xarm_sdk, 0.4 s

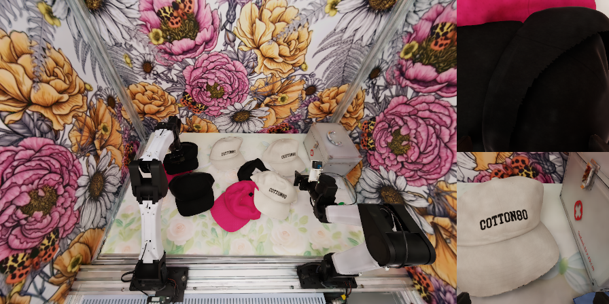R 396 -320 94, 94 -7 -34, -7 -100 3, 93. L 528 324 76, 24 15 -96, 90 32 28, 87. Camera -60 58 795, 64 -1 -76, -1 -100 0
right.set_servo_cartesian([395.7, -320.0, 94.5, 175.3, -69.9, 0.6])
right.set_gripper_position(850)
left.set_servo_cartesian([528.4, 324.4, 76.4, 163.8, -3.5, 110.8])
left.set_gripper_position(793)

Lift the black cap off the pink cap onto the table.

right.set_servo_cartesian([395.7, -320.0, 94.6, 175.3, -69.9, 0.6])
left.set_servo_cartesian([523.8, 321.9, 65.0, 163.9, -2.5, 110.8])
left.set_gripper_position(801)
